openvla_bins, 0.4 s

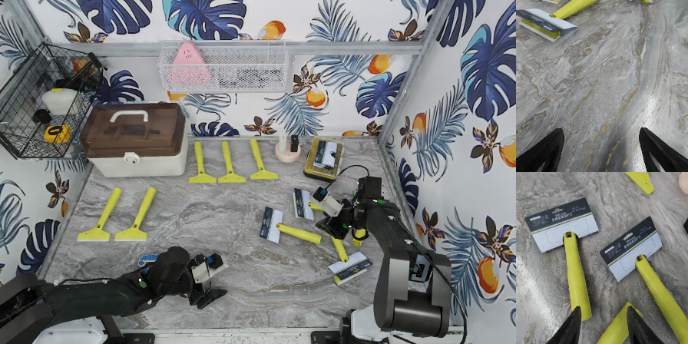R 197 145 904, -49 18 85, 58 -67 47, 46. L -110 303 841, 73 18 66, 38 70 -60, 77. Camera 883, 0 -63 -78

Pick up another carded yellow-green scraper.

127 137 124 126 122 119 128 128 128 128 128 128 128 217
